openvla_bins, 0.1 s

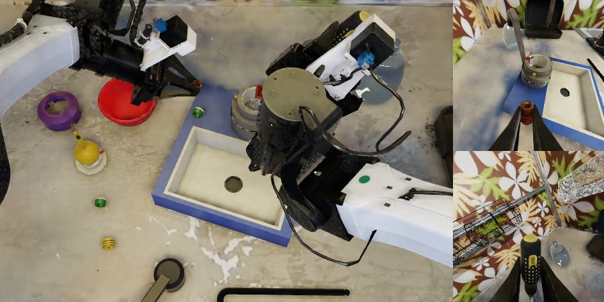R 140 -138 542, 50 -77 41, 78 60 19, 27. L -58 -106 723, 87 26 42, -2 87 -50, 17. Camera 696, 0 -48 -88

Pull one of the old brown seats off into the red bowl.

128 128 128 128 128 128 0 118 127 131 127 119 128 0
